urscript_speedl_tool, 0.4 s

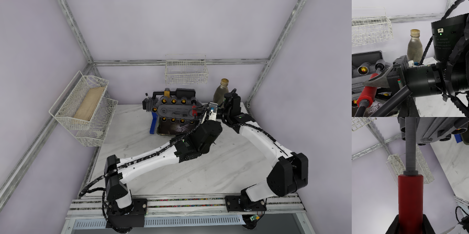R 97 552 495, -91 25 33, 8 89 -44, 24. L 153 491 409, 34 21 92, 94 0 -35, 0. Camera 881, 0 77 64, 100 0 0

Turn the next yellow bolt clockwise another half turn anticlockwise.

speedl(in_tool([-0.028, 0.004, -0.010, 0.00, -0.08, -0.01]), a=5) # right
rq_move(255) # right
speedl(in_tool([-0.047, 0.004, -0.103, 0.01, -0.01, 0.01]), a=5) # left
rq_move(255) # left
